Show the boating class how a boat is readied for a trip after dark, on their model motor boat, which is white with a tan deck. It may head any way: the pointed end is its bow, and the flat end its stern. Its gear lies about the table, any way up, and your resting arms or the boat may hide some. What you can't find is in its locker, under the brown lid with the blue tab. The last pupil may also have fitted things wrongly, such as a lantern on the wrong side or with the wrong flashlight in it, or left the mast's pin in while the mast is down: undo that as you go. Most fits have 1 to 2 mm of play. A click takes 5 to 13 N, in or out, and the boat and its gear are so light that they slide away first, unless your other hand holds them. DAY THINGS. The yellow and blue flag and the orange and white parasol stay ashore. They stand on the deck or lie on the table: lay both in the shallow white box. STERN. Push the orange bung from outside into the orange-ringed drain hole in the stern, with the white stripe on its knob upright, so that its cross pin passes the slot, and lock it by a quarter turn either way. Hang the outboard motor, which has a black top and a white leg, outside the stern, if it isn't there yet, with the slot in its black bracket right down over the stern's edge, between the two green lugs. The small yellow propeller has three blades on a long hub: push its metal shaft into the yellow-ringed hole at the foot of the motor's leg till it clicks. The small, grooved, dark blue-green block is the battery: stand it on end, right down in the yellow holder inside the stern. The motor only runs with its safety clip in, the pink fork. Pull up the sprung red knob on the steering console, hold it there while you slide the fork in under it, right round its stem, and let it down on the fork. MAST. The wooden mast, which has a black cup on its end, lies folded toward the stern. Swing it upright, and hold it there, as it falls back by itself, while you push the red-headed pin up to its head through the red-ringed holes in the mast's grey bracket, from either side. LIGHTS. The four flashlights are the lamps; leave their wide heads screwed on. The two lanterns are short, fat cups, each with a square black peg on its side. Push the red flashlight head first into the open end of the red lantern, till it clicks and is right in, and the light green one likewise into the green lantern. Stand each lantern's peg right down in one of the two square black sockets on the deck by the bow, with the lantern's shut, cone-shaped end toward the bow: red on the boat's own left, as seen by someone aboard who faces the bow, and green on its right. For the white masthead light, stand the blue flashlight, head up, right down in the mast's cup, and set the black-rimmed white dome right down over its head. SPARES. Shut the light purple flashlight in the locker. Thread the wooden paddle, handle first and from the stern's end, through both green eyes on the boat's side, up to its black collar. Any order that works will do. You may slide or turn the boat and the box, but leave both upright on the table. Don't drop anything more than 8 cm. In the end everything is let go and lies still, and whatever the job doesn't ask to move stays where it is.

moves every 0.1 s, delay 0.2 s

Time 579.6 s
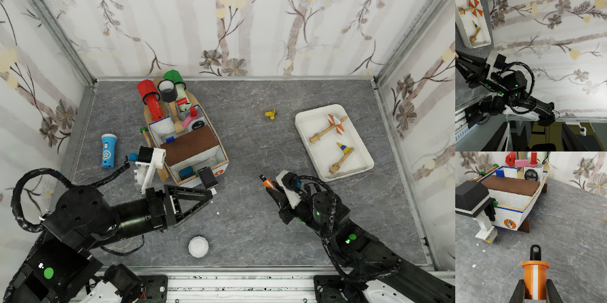C563 R527677311439544566573499568020 L499614281592516535520403489054

R491503494495518497490 L502506499
R487512507496520498490 L502503499
R481512508497517499490 L501502499
R476511513499514502490 L501502500
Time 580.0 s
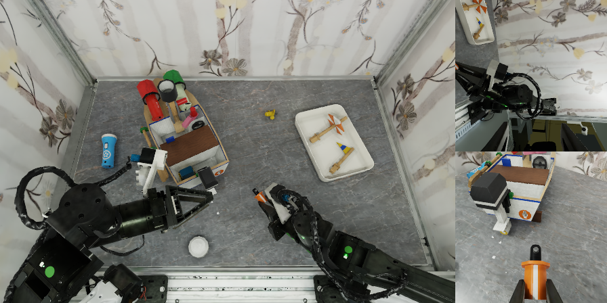C563 R521678303447552567579500562020 L499615281592518534522403491054

R474502519503513507490
R468501523504512508490
R466505523504510508490
R468503524504509508490
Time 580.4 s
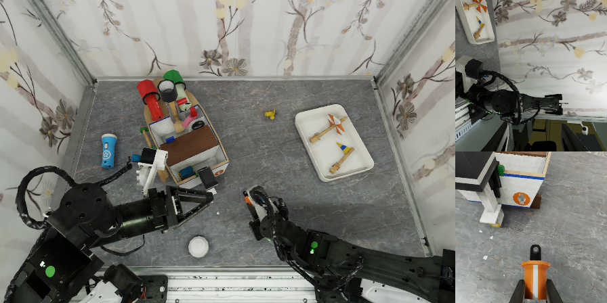C563 R514689306460560569585496553020 L499616281593518533522403491054

R473500523504507509490
R478496519504506508490
R482493519503505508490
R485492518503504507490
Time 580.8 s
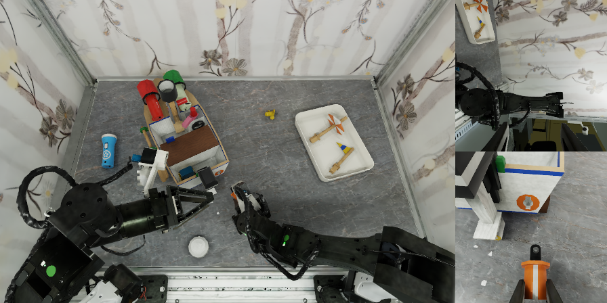C563 R505696311463560571588496548020 L499616281593518533522403491054

R489492517503504506490
R492493515502503504490
R492493513502502504490
R492493512502502504490
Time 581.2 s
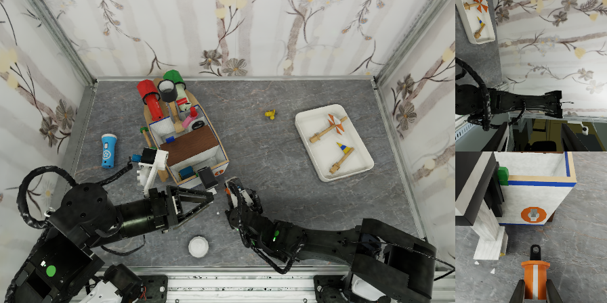C563 R501697315463558573589498546020 L499616281593518533522403491054

R493495512502502503490
R493496511501501503490
R494494510
R495493507501500503490
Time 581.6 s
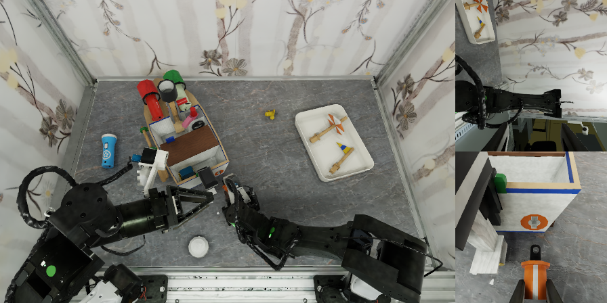C563 R499698318464557574589499545020 L499616281593518533522403491054

R496493505
R497493504
R497494504
R498494504
